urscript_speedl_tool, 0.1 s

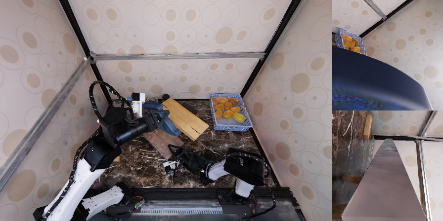R 19 748 352, -72 3 69, -4 -100 1, 19. L -10 405 325, 80 10 59, 40 -82 -41, 28. Camera 891, -1 76 65, 100 1 0

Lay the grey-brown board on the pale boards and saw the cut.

speedl(in_tool([-0.003, 0.081, -0.004, -0.08, 0.00, 0.01]), a=5) # right
rq_move(255) # right
speedl(in_tool([0.016, 0.009, -0.003, -0.03, 0.03, -0.01]), a=5) # left
rq_move(255) # left
